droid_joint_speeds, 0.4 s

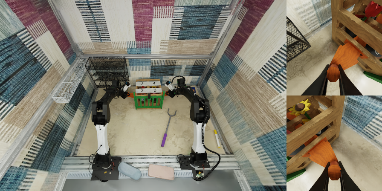R joints 3 131 109 -32 -30 -33, 566 -191 89, 47 53 -71, 72 -69 -4, 22. L joints -4 130 107 -31 29 31, 563 193 90, 48 -51 -72, -70 -72 4, 21. Camera -124 30 897, 64 1 -77, -1 -100 -2

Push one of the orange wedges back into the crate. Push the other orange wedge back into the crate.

[0.00, -0.01, -0.02, 0.02, 0.00, 0.01, 1.00, 0.00, -0.01, -0.02, 0.03, 0.01, -0.01, 1.00]
